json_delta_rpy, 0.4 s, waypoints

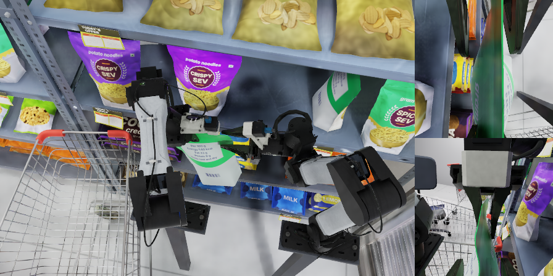R 164 88 191, -9 100 0, 98 9 17, 35. L 164 166 176, 16 -52 -84, -99 -6 -15, 16. Camera -294 43 1095, 45 9 -89, 20 -98 0

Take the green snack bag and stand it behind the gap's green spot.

{"right": {"position": {"x": 3.9, "y": 25.9, "z": -5.3}, "rotation": {"roll": -0.5, "pitch": -1.0, "yaw": -0.4}, "grip": 0.37}, "left": {"position": {"x": -1.0, "y": 0.1, "z": 0.0}, "rotation": {"roll": 0.2, "pitch": 0.1, "yaw": 0.0}, "grip": 0.11}}
